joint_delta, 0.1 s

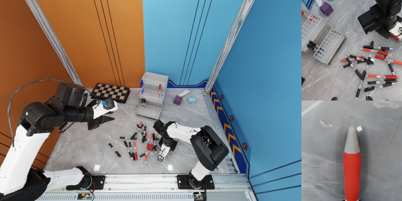R joints 38 93 50 -50 3 -112, 188 -170 20, -4 -9 -100, 50 86 -10, 10. L joints -34 69 107 -80 18 40, 189 114 404, 39 -63 -68, -92 -26 -29, 28. Camera -126 -55 878, 65 0 -76, 0 -100 0

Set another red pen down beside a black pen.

R495501488515494491490 L500500500500500500501
